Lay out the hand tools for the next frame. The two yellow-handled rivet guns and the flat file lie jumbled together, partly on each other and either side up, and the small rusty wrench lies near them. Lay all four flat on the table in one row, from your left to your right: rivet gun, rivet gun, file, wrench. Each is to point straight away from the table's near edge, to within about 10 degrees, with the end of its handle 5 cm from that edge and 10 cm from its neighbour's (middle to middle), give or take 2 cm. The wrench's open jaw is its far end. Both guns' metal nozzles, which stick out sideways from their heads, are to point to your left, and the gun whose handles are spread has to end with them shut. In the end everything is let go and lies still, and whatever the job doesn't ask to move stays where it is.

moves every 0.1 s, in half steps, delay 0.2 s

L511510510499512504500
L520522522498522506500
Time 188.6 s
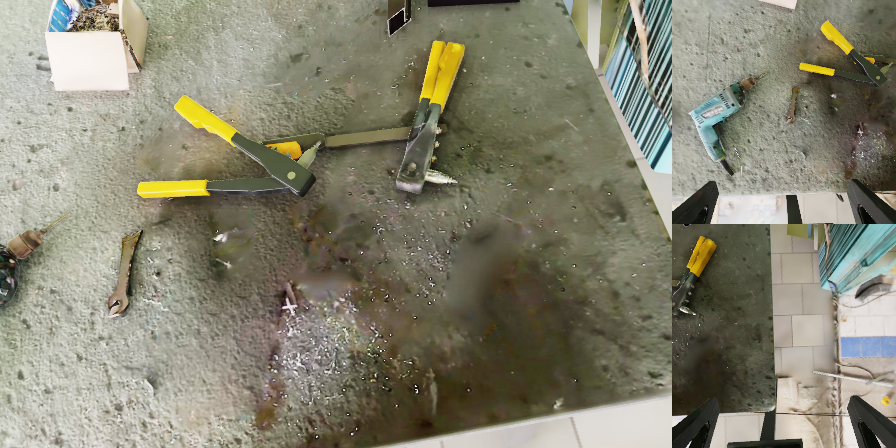C561 R579604331495588548599499512095 L403604307495588548599499514095

L532538535497538509500
L541546546495548513500
L545548552497554514500
L545546554499556515500
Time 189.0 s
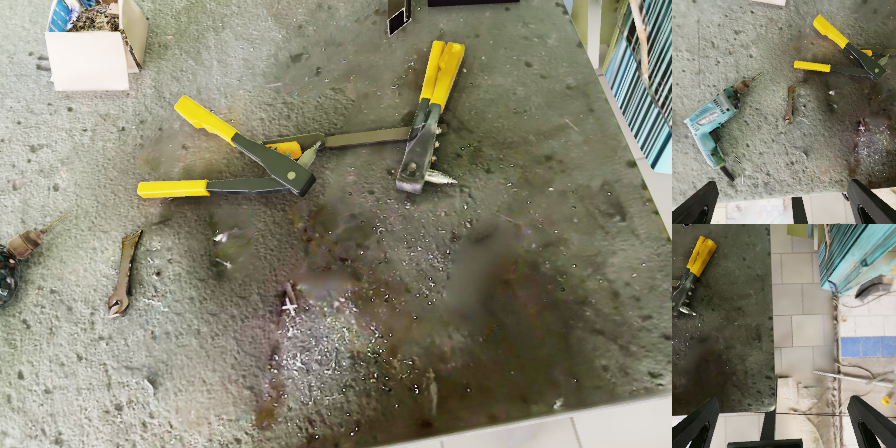C561 R579604331495588548599499512095 L406608309497588547600501503095

L545544554499558515500
L548544555499560515500
L550544556499560515500
L551546552498562512500
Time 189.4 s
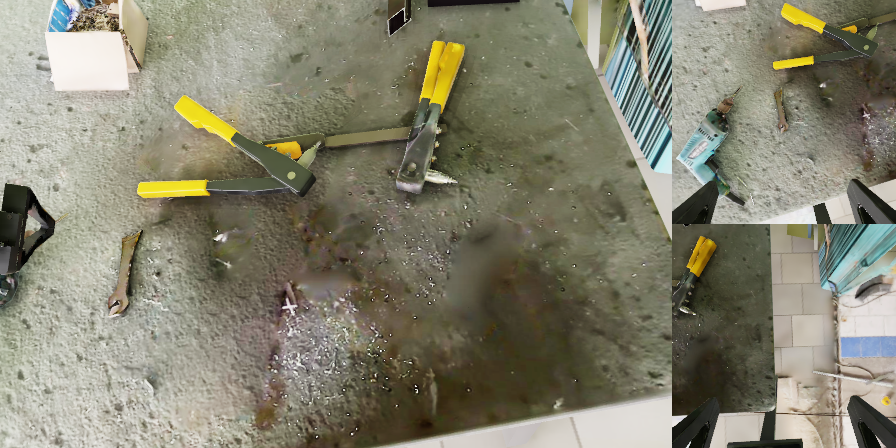C561 R579604331495588548599499512095 L412616317503590543597508477095

L552546550498562512500
L552548550498562512500
L555546549498562512500
L555544549499562510500
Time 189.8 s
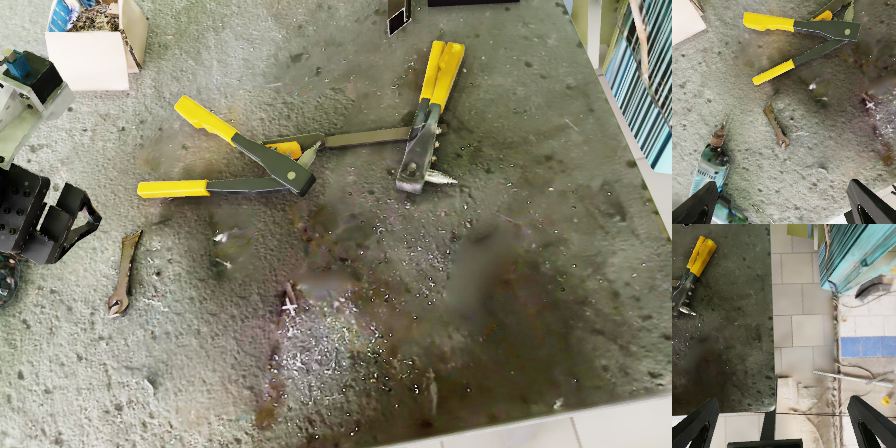C561 R579604331495588548599499512095 L419624325508592539586513450095

L554540551500562511500
L555534554502562511500
L555532554503562510500
L555532554500562511500
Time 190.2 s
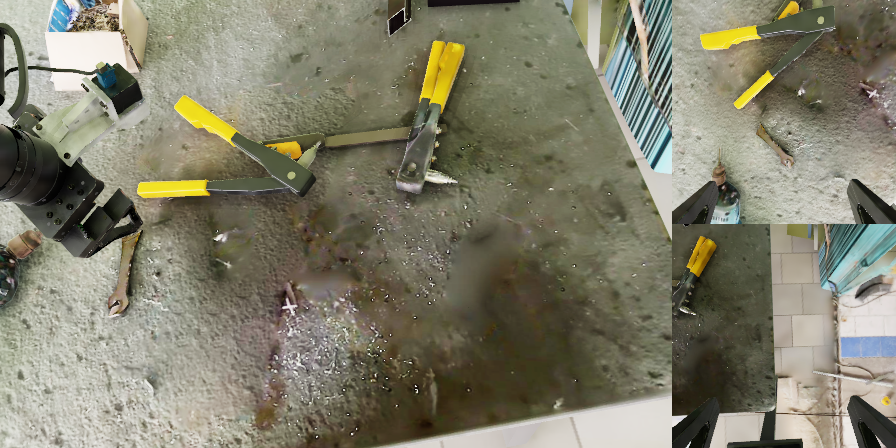C561 R579604331495588548599499512095 L425634332512594532567516427095

L554536551499562510500
L555538549499562510500
L555540543497562509500
L556540541496562511500
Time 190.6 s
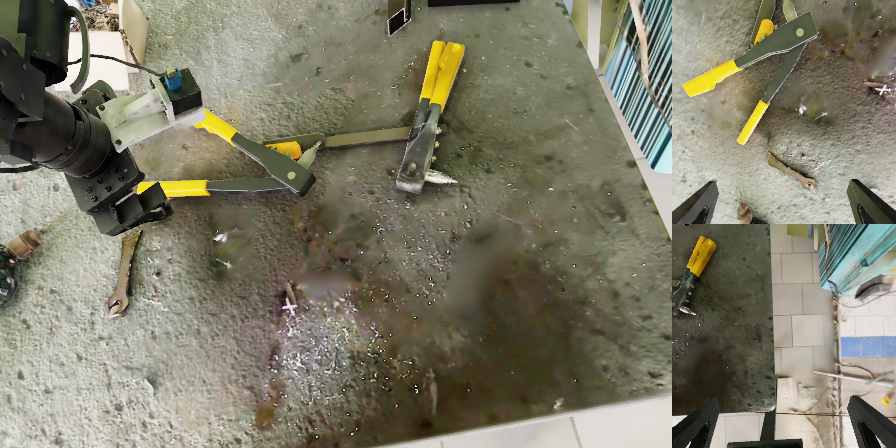C561 R579604331495588548599499512095 L432641341514595527542518411095

L554540540494562511500
L553544536493560513500
L549548530491560514500
L546548525489558513500
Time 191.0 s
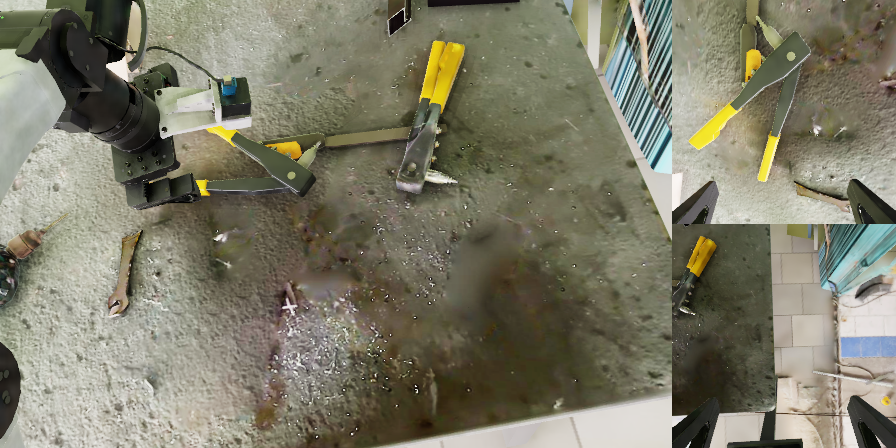C561 R579604331495588548599499512095 L440648351516596523514520403095

L532534511490544511500
L528530506488540509500
L524526498488536511500
L527526503488536509500
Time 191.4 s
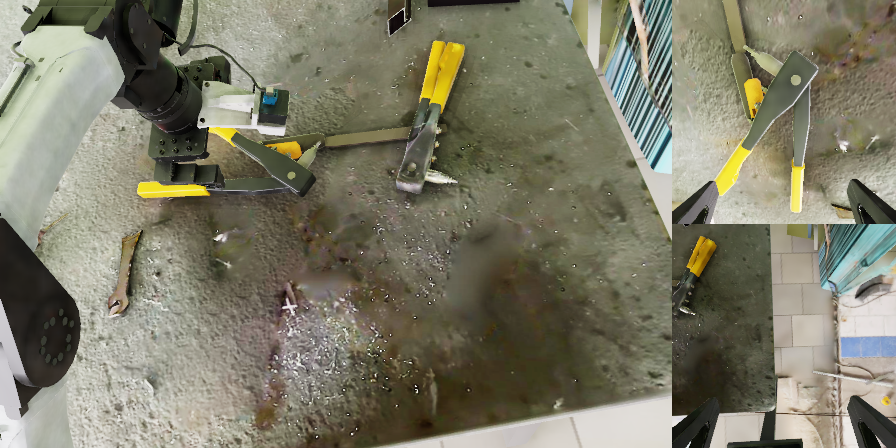C561 R579604331495588548599499512095 L446655358515597518489520403095

L525530494487532508500
L520530486485524505500
L513528481487518506500
L510524482488514504500
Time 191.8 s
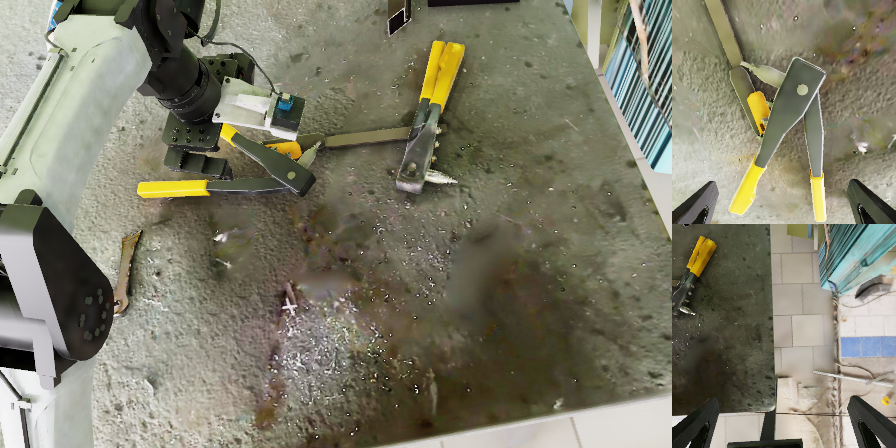C561 R579604331495588548599499512095 L449658362513598515474518405095

L510524484490512503500
L511526487489512502500
L513528488490512503500
L513526488490510503500
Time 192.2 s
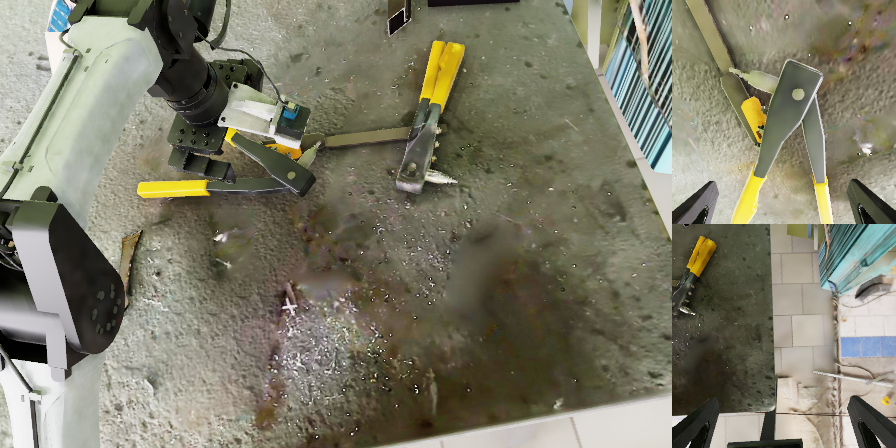C561 R579604331495588548599499512095 L450660363512598513468517407095

L512520485491508501500
L510512484491506501500
L509512486492504499500
L507512486492504499500
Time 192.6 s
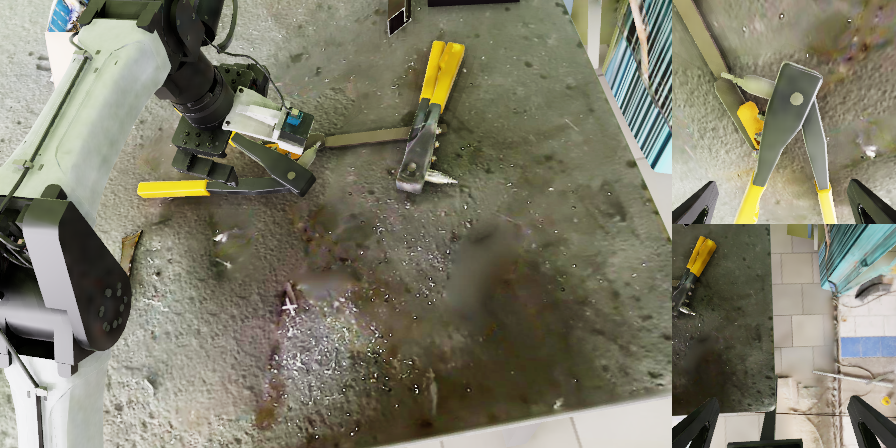C561 R579604331495588548599499512095 L450662363511599512466516407095

L507512486492504499500
L509512486492504499500
L509512486492504499500
L509512486492504499500
L509512486492504499500
L509512486492504499500
L507510486492504499500
L507504487494502500500
L505498491
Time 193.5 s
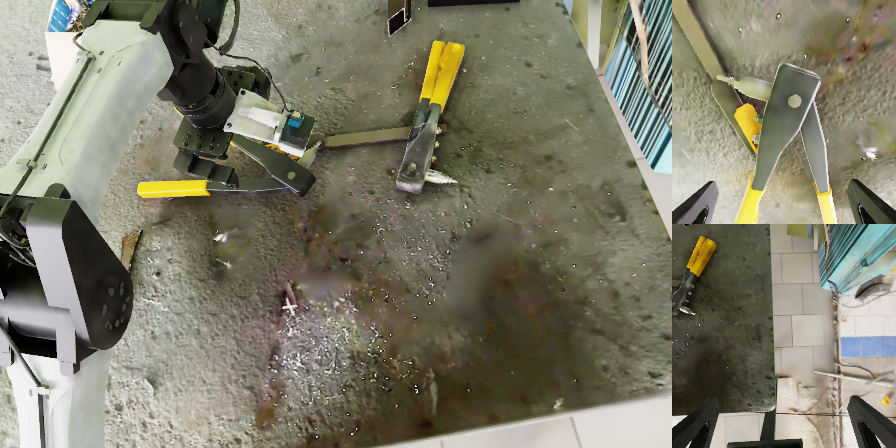C561 R579604331495588548599499512095 L451663362511599511465514408095

L504496495
L502498494
L503500492
L501502492
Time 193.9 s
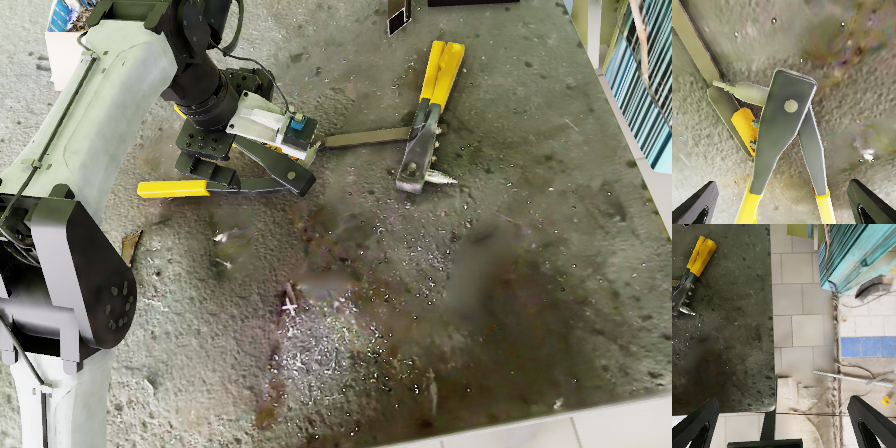C561 R579604331495588548599499512095 L451663362511599510464513408095

L501502492
L501502492
L503502492
L503502492
L503502492
L501502492
L501502492
L501502492
L503508492
L503514492
L505516493
L505520493
L505518498
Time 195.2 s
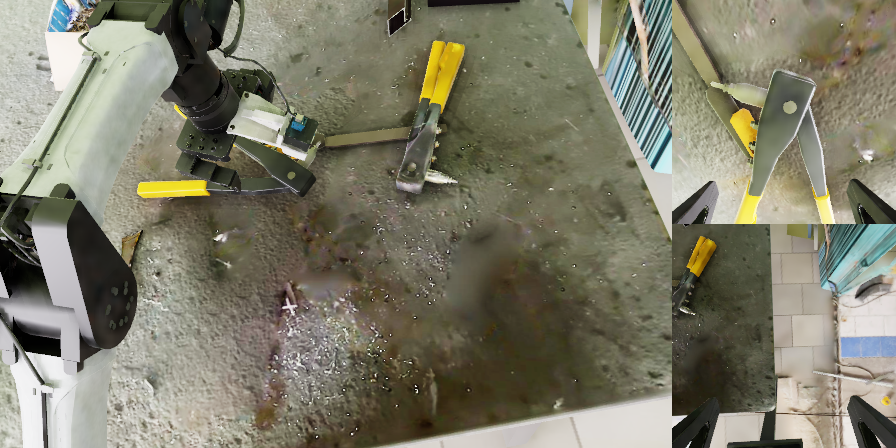C561 R579604331495588548599499512095 L451664362511599509464513408095

L505518498
L506512502501498496500
L506514502
L506512502
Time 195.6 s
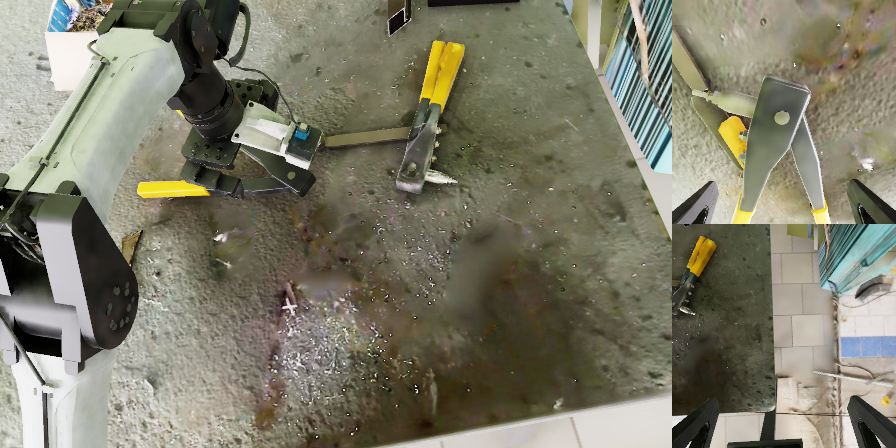C561 R579604331495588548599499512095 L452667361511599508463511408095

L506512502
L506512502
L506514500
L504516499
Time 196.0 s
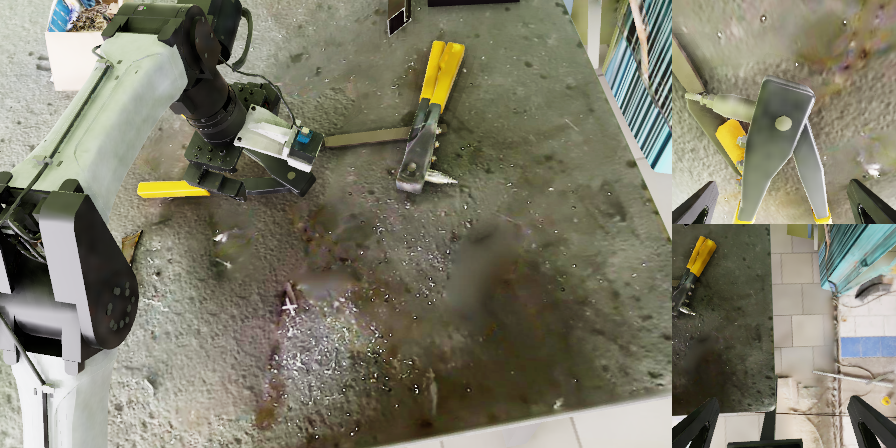C561 R579604331495588548599499512095 L452669361511599508463512408095

L506514502
L506514500
L507518498
L505518498
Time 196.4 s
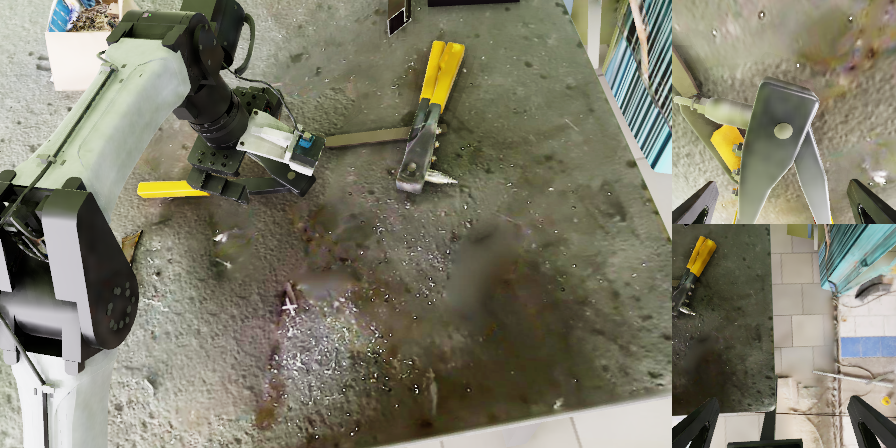C561 R579604331495588548599499512095 L452672361511599508463512408095

L505516498
L504510499
L506502502
L504502499
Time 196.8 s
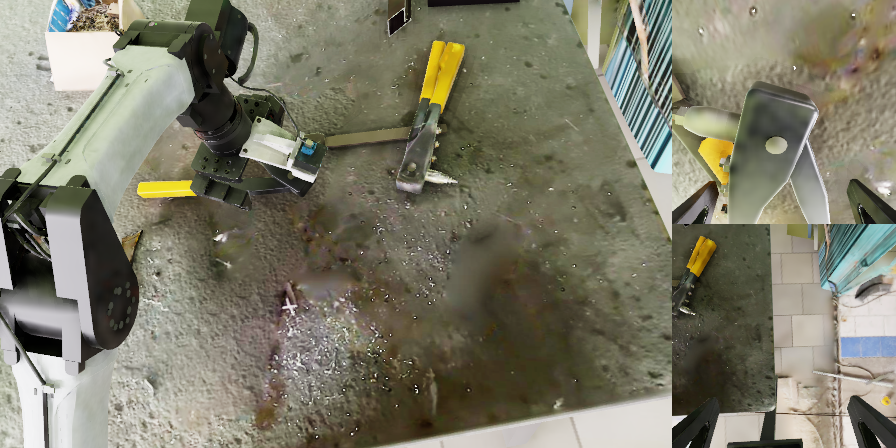C561 R579604331495588548599499512095 L452674361511599508463511408095

L505502498
L505502498
L503502497
L503502497
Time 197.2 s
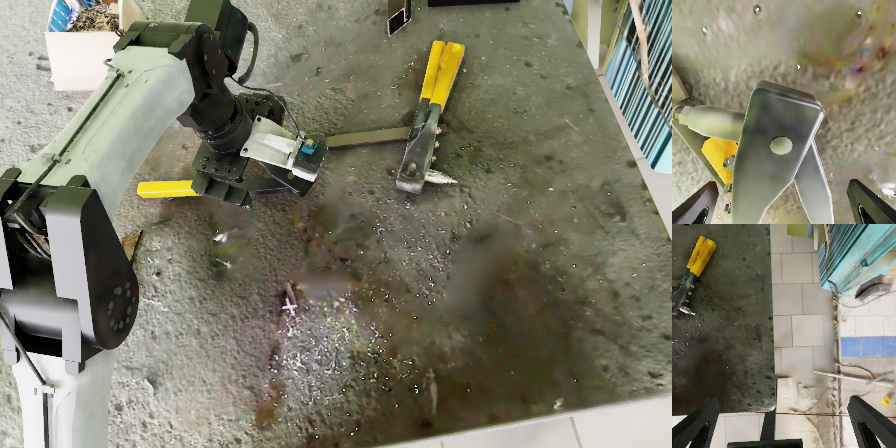C561 R579604331495588548599499512095 L452674361511599509463512408095

L503500497
L503500497
L503502497
L503500497
L503502497
L503500497
L503502497
L503502497
L503502497
L503500497
L503502497
L503500497
L503500497
L503500497
L503500497
L503500497
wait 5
L502496501
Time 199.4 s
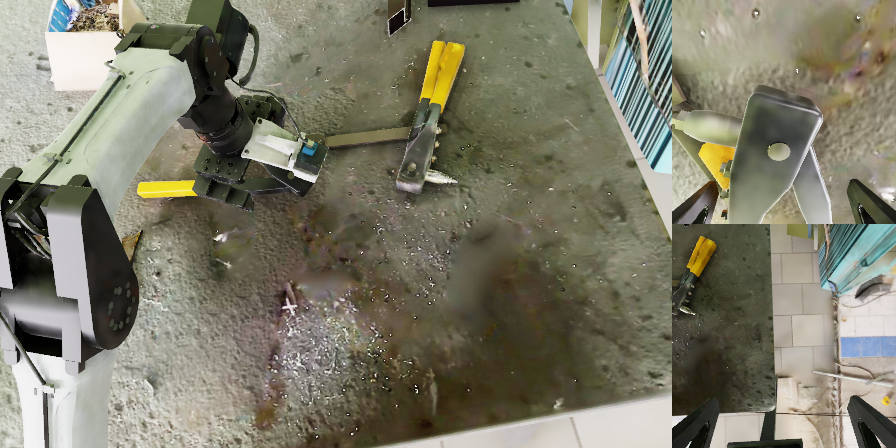C561 R579604331495588548599499512095 L452675361512599508464512408095

L500496500
L500494500500500500460
L499494502500500500460
L499492502500500500460
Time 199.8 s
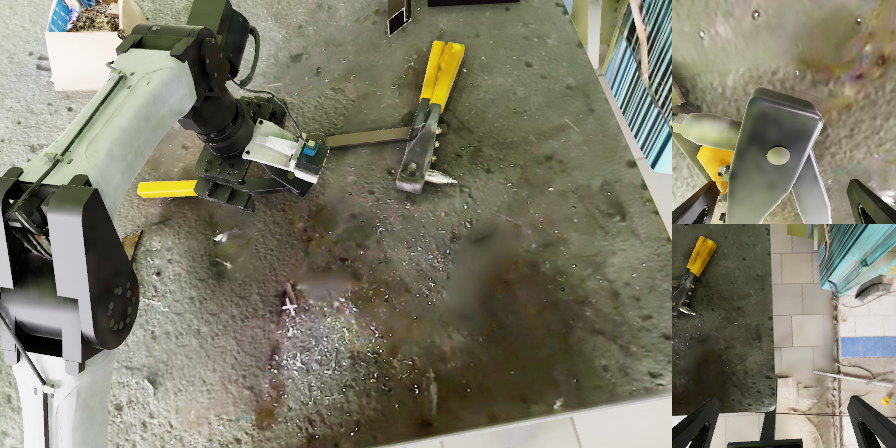C561 R579604331495588548599499512095 L453675361512599508464512407085

L498492499500500500460
L499492504502500501460
L499492504502500501473
L499492504502500501490
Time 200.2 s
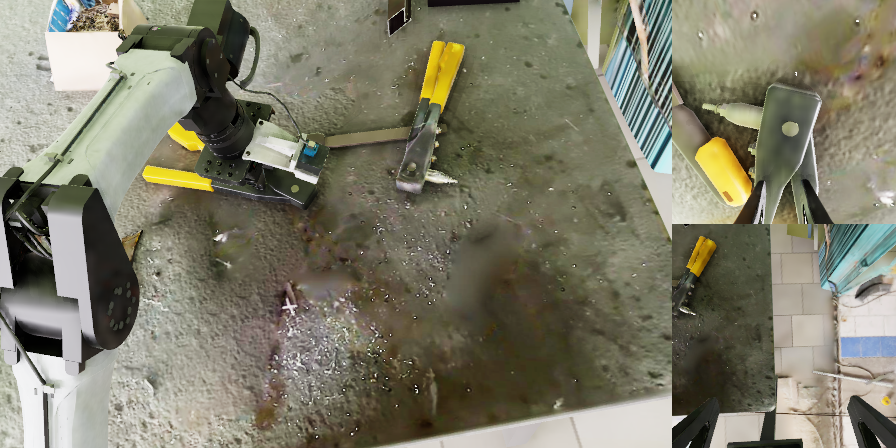C561 R579604331495588548599499512095 L453676361512599507464511407018

L499492504
L499492504
L499492504
R479518512494502504500 L496464494
R456536523487506506500 L495438483
R461534520487506506500 L495438485
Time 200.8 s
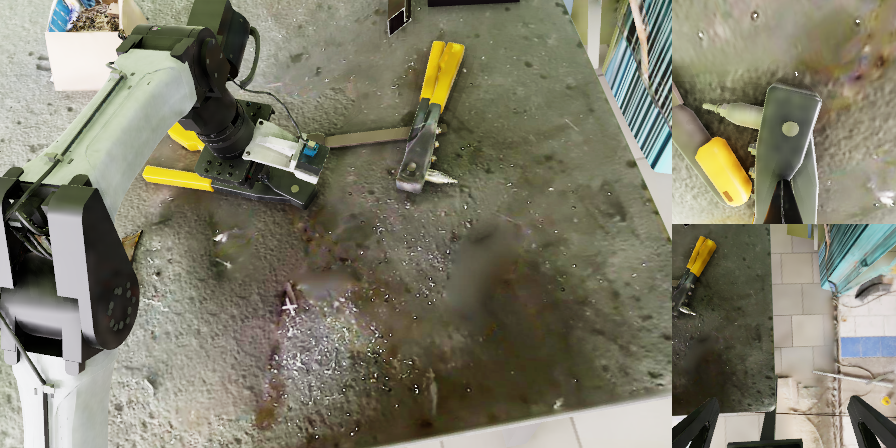C561 R579604331495588548599499511095 L453676361512599507464511407000

R457542525485510507500 L492416480504496499500
R456542529487514508500 L491402478504492499500
R440550532484514509500 L488394468502488501500
R436558537481516510491 L486414467500480500500
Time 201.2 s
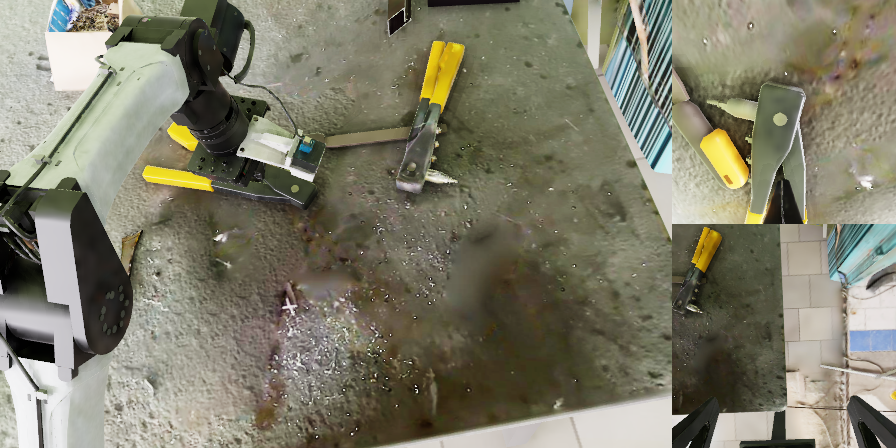C561 R572610335493591542599503510095 L452670358512599507465510407000

R438558537481518510491 L485438469500472500500
R438556537481518510495 L483460471497466501500
R437554535481518510493 L481478470495462502500
R434552536481516510493 L481486476495460502500
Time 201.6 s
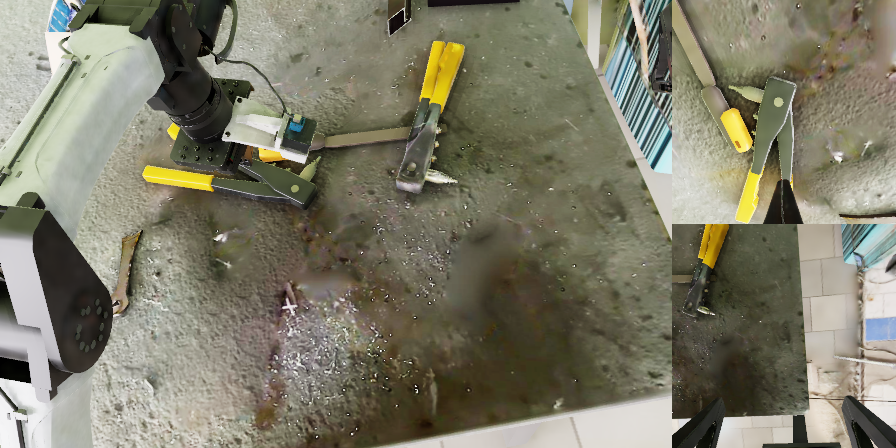C561 R561619340490594533599509506086 L452659355512599509474512404000

R432548537483516511500 L480486478497460503500
R431542539485516512492 L479484482499458502500
R427540538485516514492 L480482484501458503500
R427540538485514514500 L481482489503458503500
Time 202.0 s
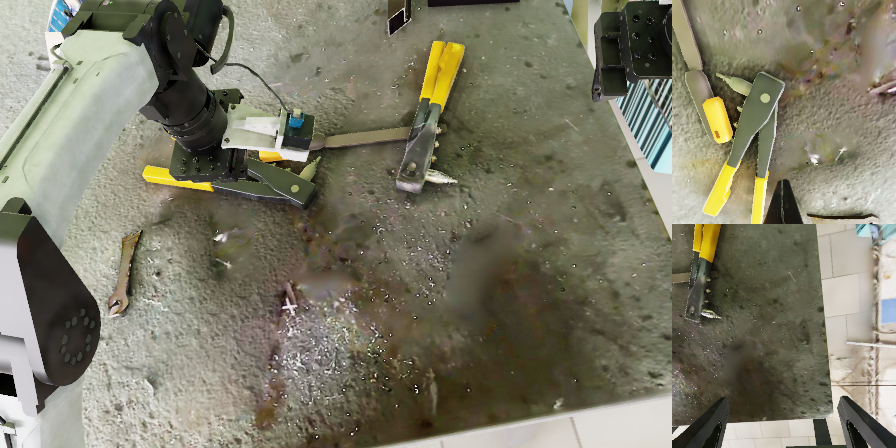C561 R552629345489597522599512498078 L450659350511599506491507401000

R426542535484514516493 L479484493505458504500
R425546533482514515493 L477486492505458504500
R423546532482514515500 L478486490503458503500
R423546532480512514495 L479484493503458503500
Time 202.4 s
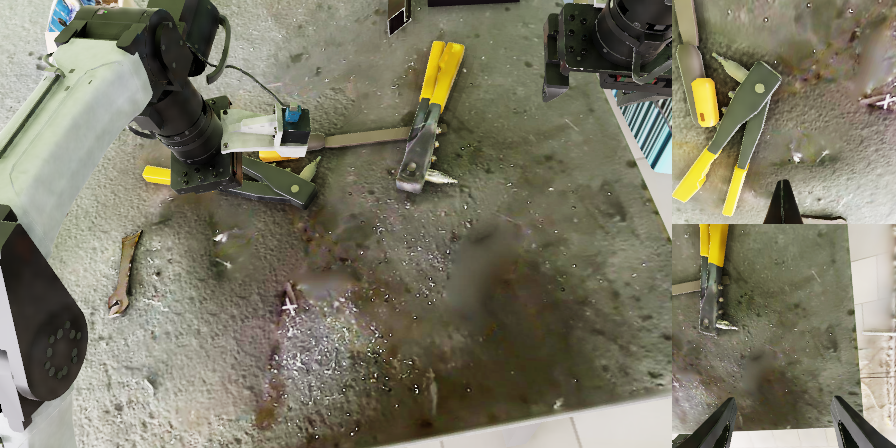C561 R542637351485598515598516491068 L449659347509599505511504401000

R422548529480512514495 L479484493505458504500
R424548528478512513500 L478486490505458504500
R424548524476512513500 L478486490503458503500
R424548522476512513500 L477484492503458503500
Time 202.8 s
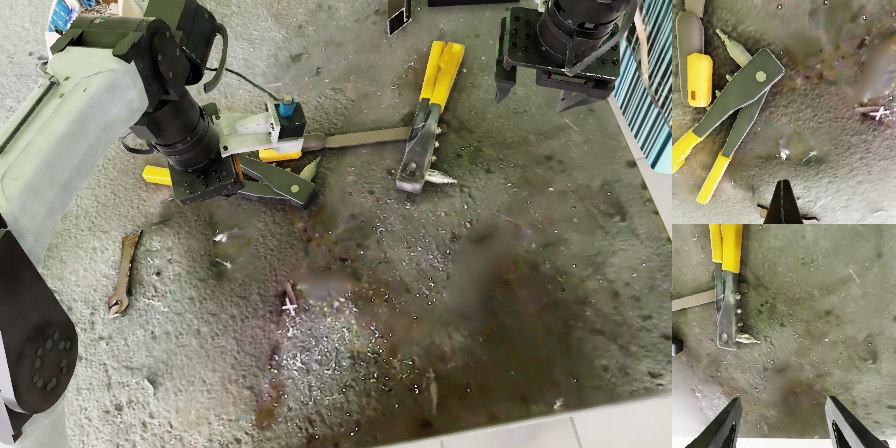C561 R531646358480598507596521484062 L448659344508600505529503404000

R426550516474512512500 L477486492505458504500
R428554513473512511500 L476488489503458503500
R428554511471512511500 L476486489503458503500
R431556509471510511500 L477486492505458504500
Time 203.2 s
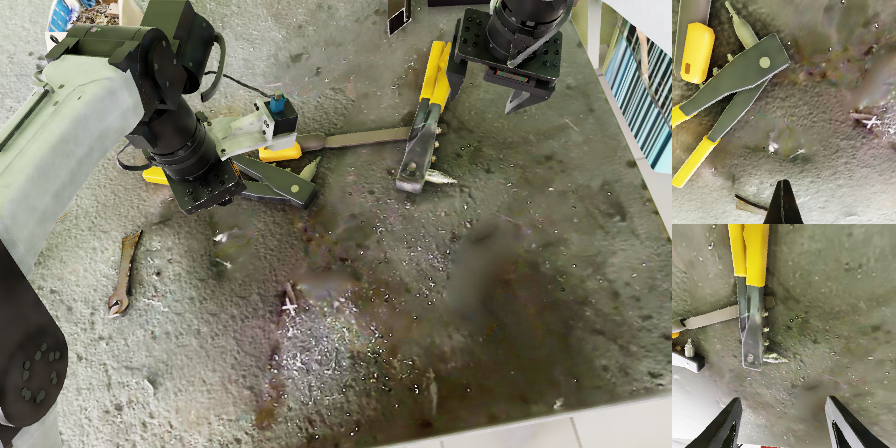C561 R519654365474597502594526477062 L447659342506600504547501412000

R446562498471508509500 L477488488503452503500
R460568488475506506500 L474488484503446503500
R479550476478504503500 L471488486503442503500
R487524478485502501500 L469488485502438505500
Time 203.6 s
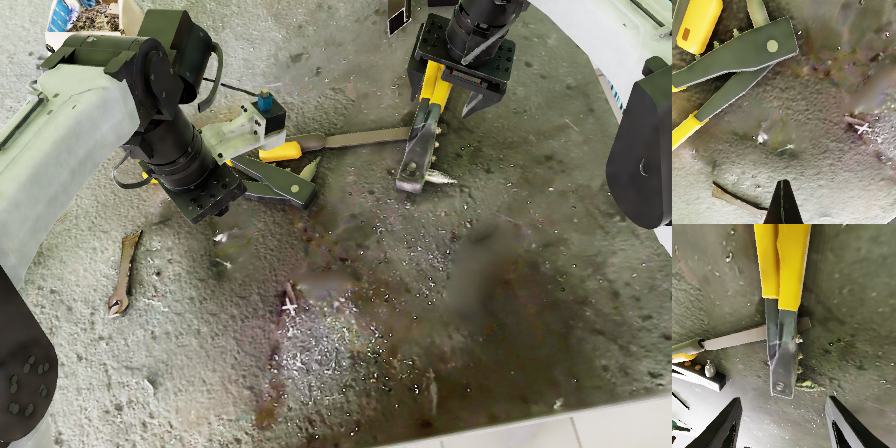C561 R509663371468595495591529470062 L446659339505600503563500423000

R489506483491502501500 L469488485502438505500
R491504484491500501500 L467488484502436505500
R491504484491500501500 L468490482501436504500
R491504484494500500500 L468490482502436505500
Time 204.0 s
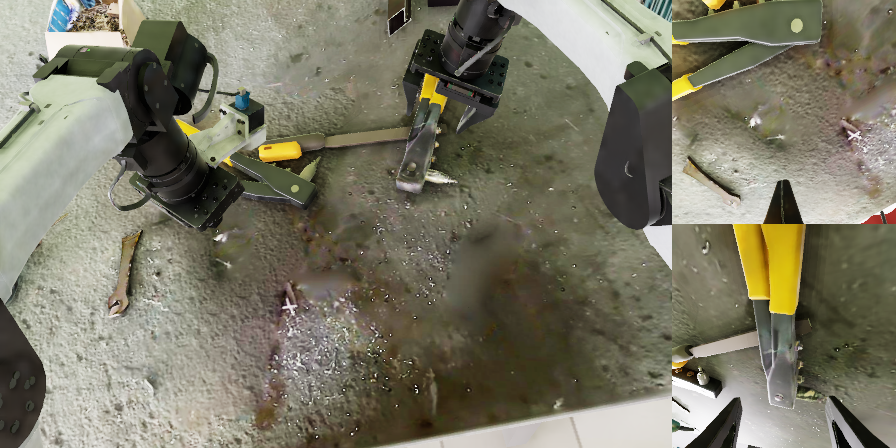C561 R508667370467594491590528467062 L444659335503600502582498443000

R493508483492500499500 L468490482501438504500
R493510483492500499500 L467492480501438504500
R493508483492498499500 L466494482501438504500
R493508483492498499500 L468496478501436504500
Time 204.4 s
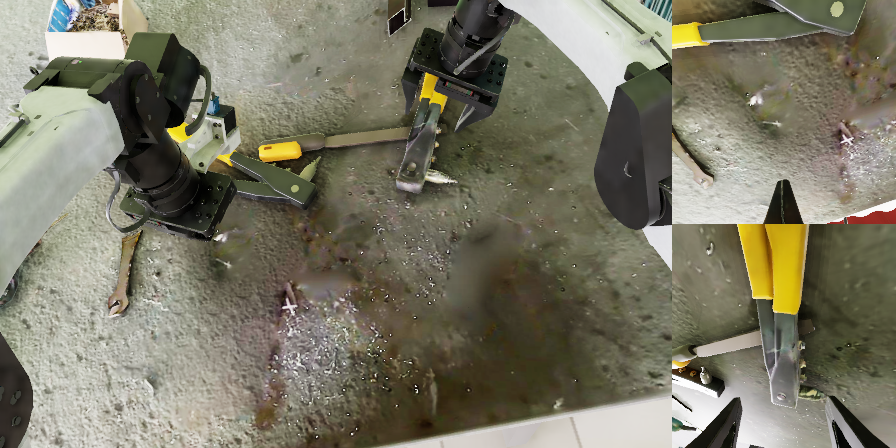C561 R508667370467594492590529467062 L442659331503600500595497468000

R493508483492498499500 L469514479500436506500
R493508483492498499500 L471532481501438504500
R493508483492498499500 L472554488502450505500
R495508485492498499500 L475560498504462506500
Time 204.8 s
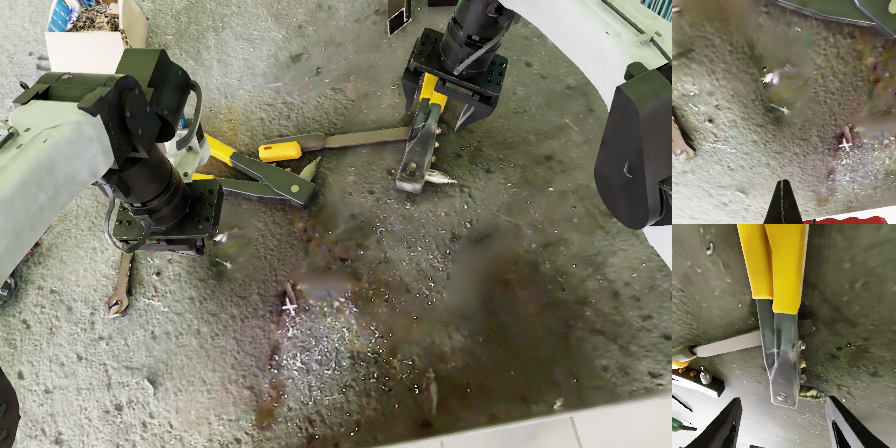C561 R508667370467594492590529467062 L440662327502600497600498497000

R498506489494500500500 L480556508509474505500
R501504492 L485548514509482505500
R502502494 L483544513507486505500
R504500495 L483540511505490504500
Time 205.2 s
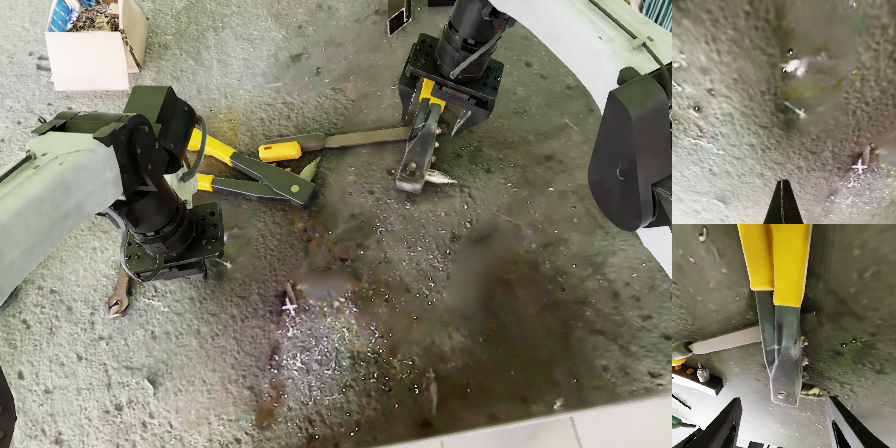C561 R507668369467594489590528467062 L439670324502600496599498515000

R503496499 L482542509502494505500
R503496499 L482540504500496506500
R502494501 L484536503500496506500
R501492503 L483534500500496506500
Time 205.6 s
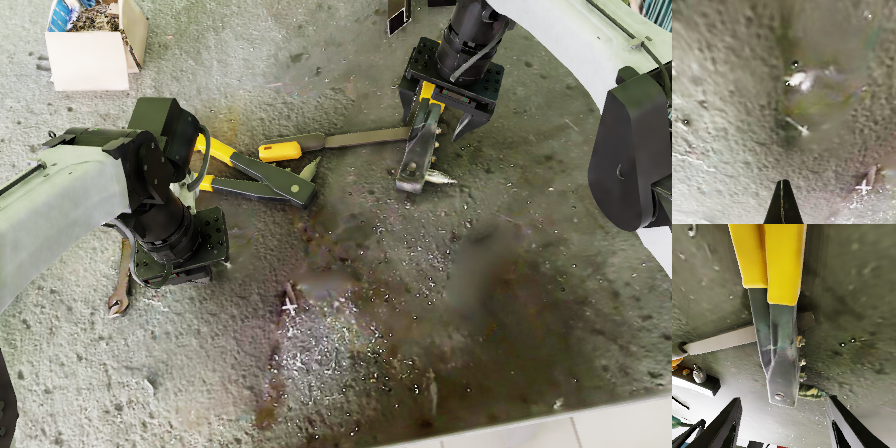C561 R507669368467594488590527466062 L439675325503600499598498518000

R501492503 L483534500500496506500
R499492502 L484534498498498506500
R501492503 L484528498498498506500
R501492503 L482522498498498506500
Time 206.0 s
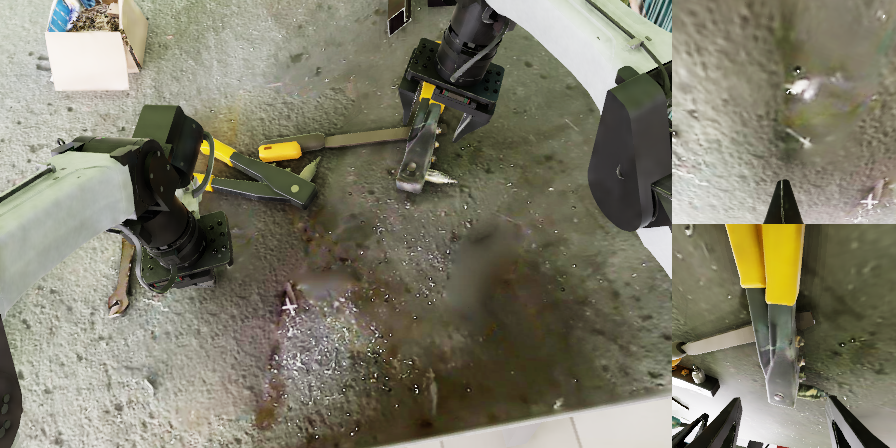C561 R507669368467594487590527466062 L439678326503600500598497519000

R501492503 L482518498498498506500
R501492503 L482516496498498506500
R501492503 L482516496498498506500
R501492503 L481516493498498506500
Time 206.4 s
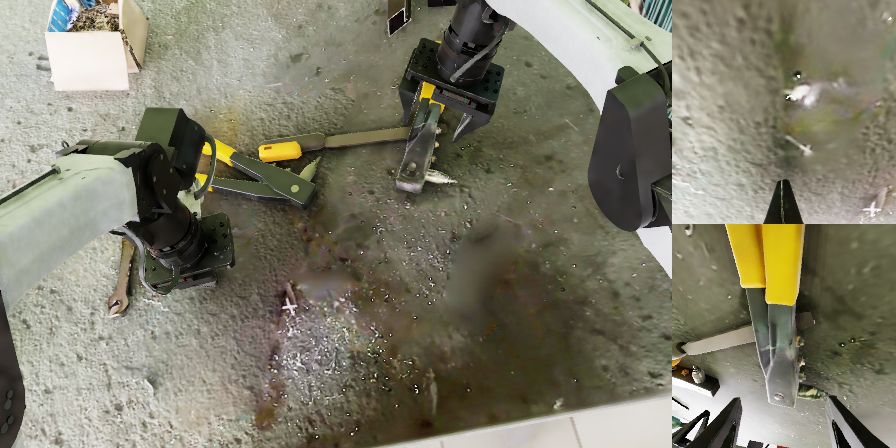C561 R507669368467594487590527466062 L439679326503600500598497519000

R501492503 L481516493498498506500
R501492503 L481516493498498506500
R501492503 L482514496498498506500
R501492503 L482512496498498506500
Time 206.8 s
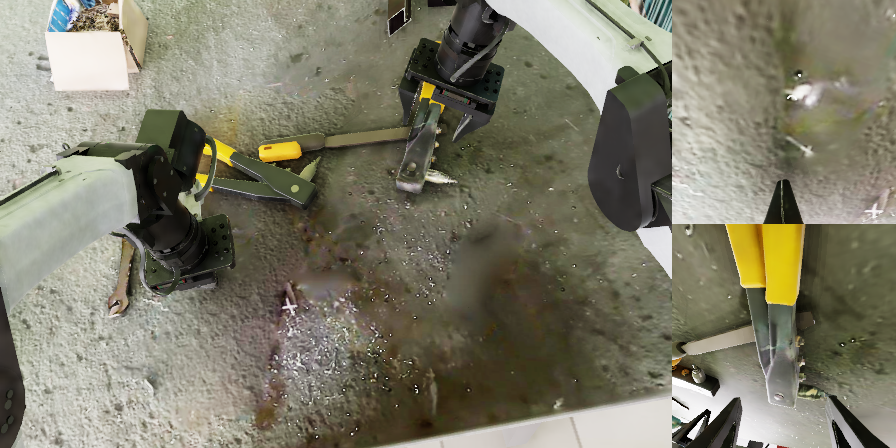C561 R507669368467594487590527466062 L439679326503600500598497519000

R501492503 L482512496498498506500
R501492503 L482512496498498506500
R501492503 L482512496498498506500
R501492503 L482512496498498506500
R502492501 L482512496498498506500
R502492501 L484510497498498506500
R501492503 L488510498498500506500
R501492503 L492506499
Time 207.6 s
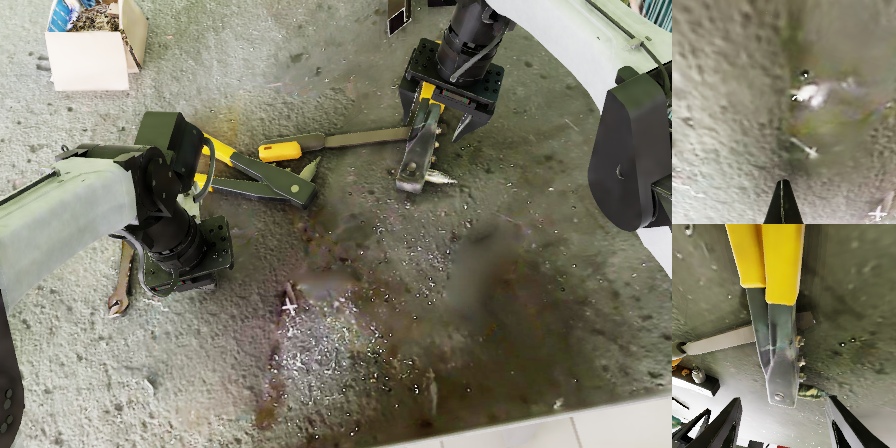C561 R507669368467594487590527466062 L438680326502600500598498519000

R501492503 L494504500
R502492501 L496504499
R501492503 L496504499
R502492501 L496504499
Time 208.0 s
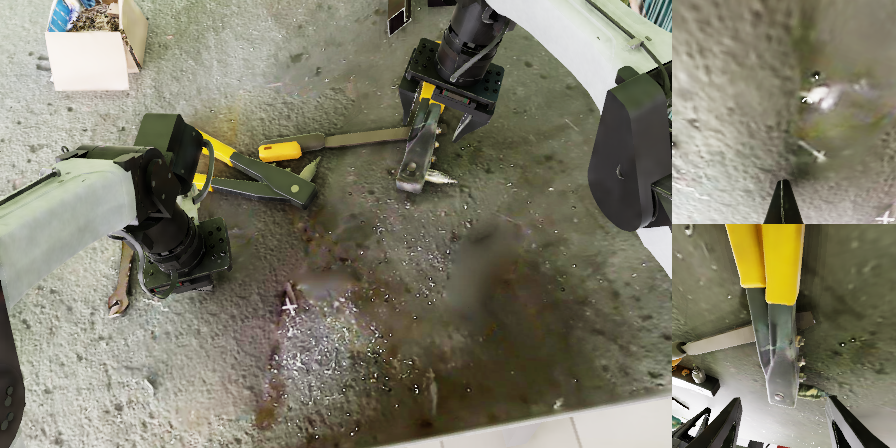C561 R507669368467594487590527466062 L437681325501600500598499520000

R501492503 L496504499
R501492503 L496504499
R501492503 L496502499
R501492503 L496502499
R502492501 L498470499
R501492503 L498440499
R502492501 L498394499
R501492503 L498356506
R502494501 L499348508504512501500
R502494501 L498362506504524501500
R502494501 L497410503499540504500
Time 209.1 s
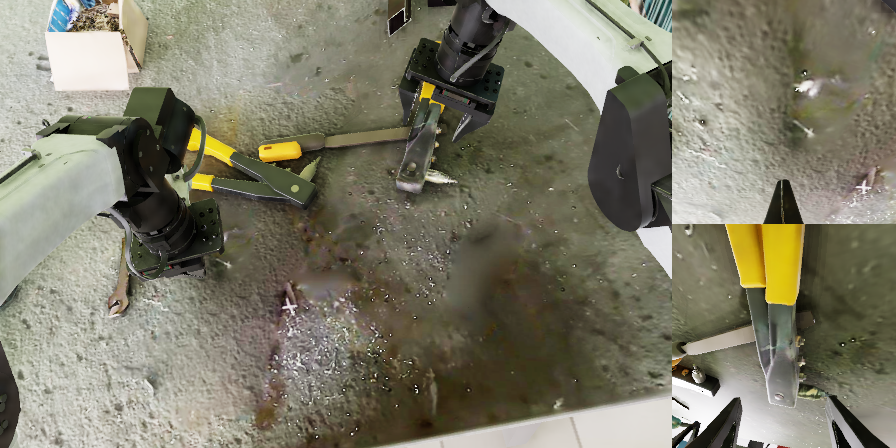C561 R507669368467594487590527466062 L437669327501600500598499520000

R502494501 L497448501496550505500
R502494501 L499474508496556505514
R500490500 L500490517496558505507
R501490503 L502500524498560506512
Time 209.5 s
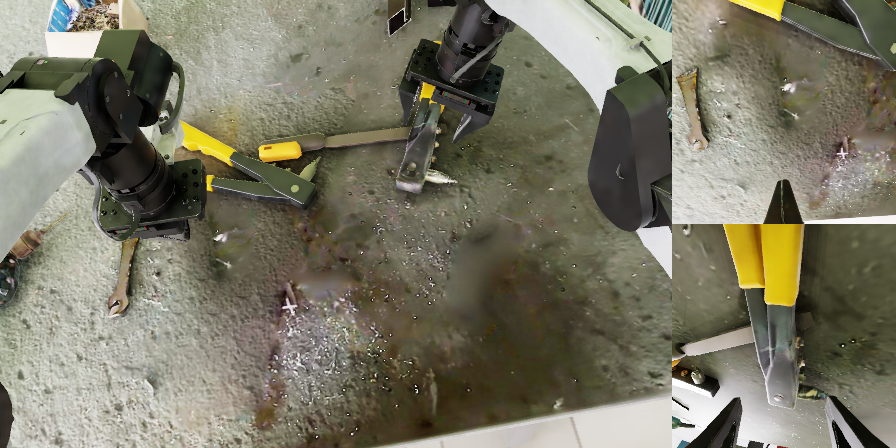C561 R507669368467594487590527466062 L437656331500600503600500504001

R501490503 L503500527501562504505
R501490503 L504498529501562503515
R501490503 L505496534503564503510
R501490503 L507498534503564503515
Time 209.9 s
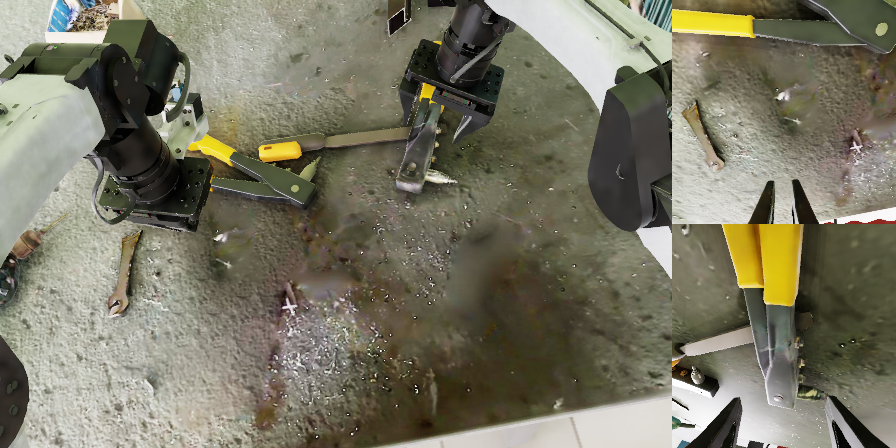C561 R507669368467594487590527466062 L437657334499600501598501478016

R501490503 L508498532503564503510
R499490502 L507498534504562501516
R499490502 L507496534504562501511
R499490502 L507498534504564501515
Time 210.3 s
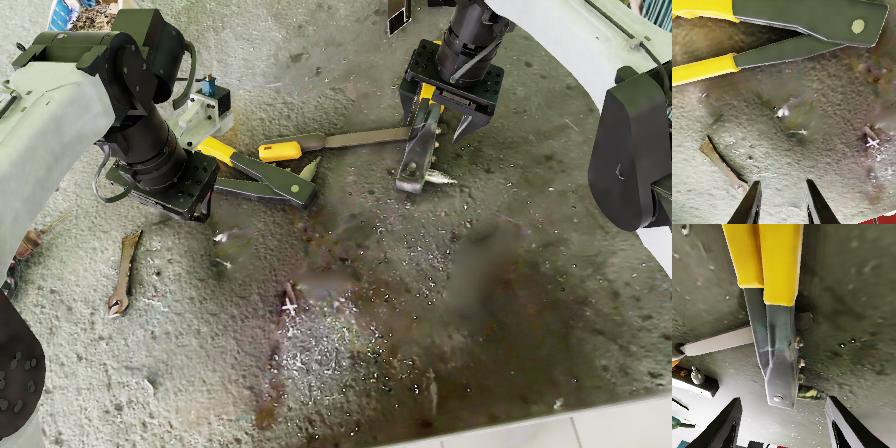C561 R507669368467594487590527466062 L437658339498600502588503452035

R499490502 L509498535504564501510
R499490502 L509500535504564501515
R499490502 L507498534504562501511
R499490502 L507498534502562501515
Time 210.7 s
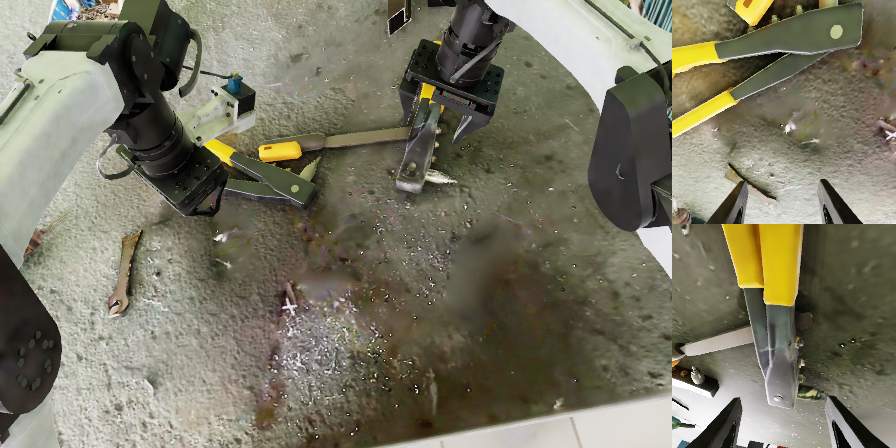C561 R507669368467594487590527466062 L438659345498600505571504429055

R501490503 L508498532502562501510
R501490503 L508500532502562501513
R499490502 L507500528501562503509
R499490502 L506500530502562501505
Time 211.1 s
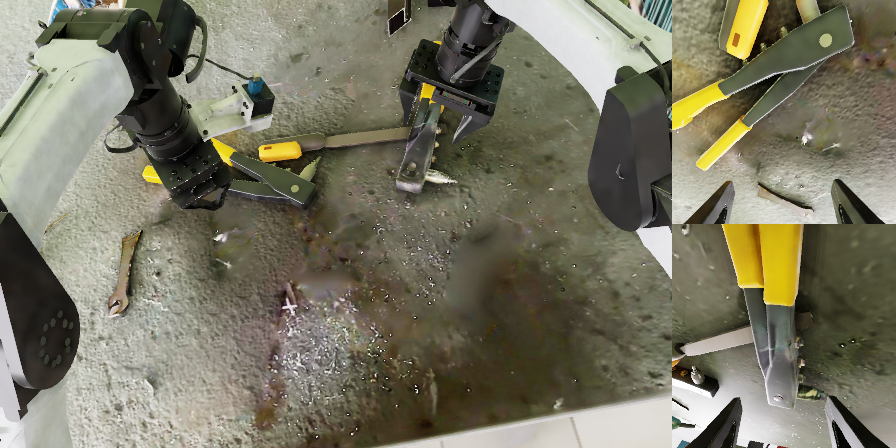C561 R507669368467594487590527466062 L439661350498600507548507413073

R499490502 L506500530502562501500
R501490503 L506500530500562500500
R499490502 L509502529500562500500
R499490502 L510502527500562500500
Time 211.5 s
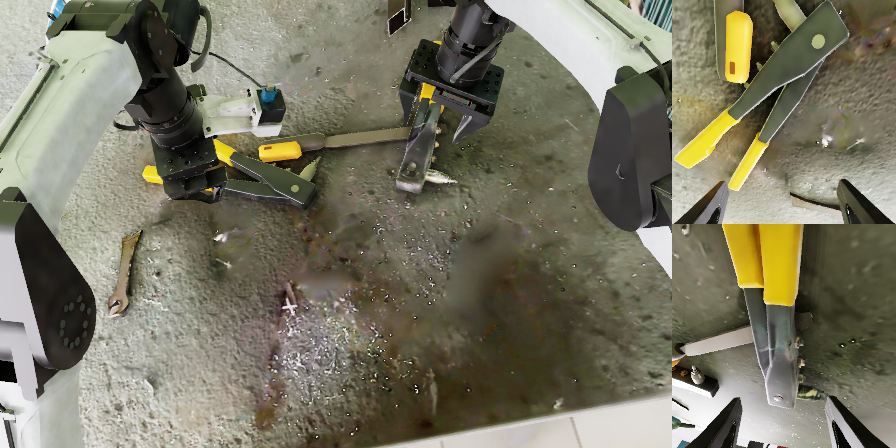C561 R507669368467594487590527466062 L439662356499600508522508403080

R499490502 L511504523498564499500
R499490502 L511506523498564499500
R499490502 L511510523499562497500
R499490502 L509508510497546497500
